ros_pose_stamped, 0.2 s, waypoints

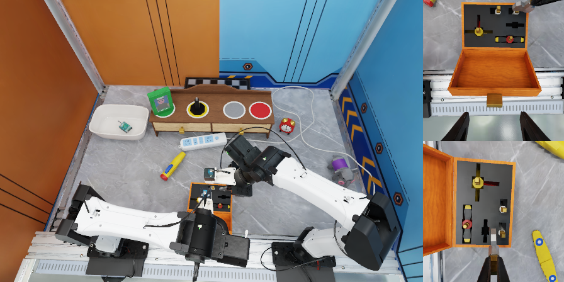R 175 -60 148, 8 37 -92, 100 1 9, 8. L 21 10 202, 36 0 -93, -3 -100 -1, 56. Camera -134 -26 905, 54 4 -84, 4 -100 -2
right_pose: {position: {x: 0.1752, y: -0.0598, z: 0.1482}, orientation: {x: -0.685, y: -0.702, z: -0.167, w: 0.103}}
right_gripper: {position: 0.0076}
left_pose: {position: {x: 0.0210, y: 0.0098, z: 0.2023}, orientation: {x: -0.983, y: 0.018, z: -0.185, w: 0.002}}
left_gripper: {position: 0.0559}

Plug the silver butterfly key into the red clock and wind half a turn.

right_pose: {position: {x: 0.1894, y: -0.0470, z: 0.1803}, orientation: {x: -0.625, y: -0.703, z: -0.303, w: 0.152}}
right_gripper: {position: 0.0000}
left_pose: {position: {x: 0.0474, y: 0.0155, z: 0.2288}, orientation: {x: -0.991, y: -0.028, z: -0.113, w: -0.059}}
left_gripper: {position: 0.0564}
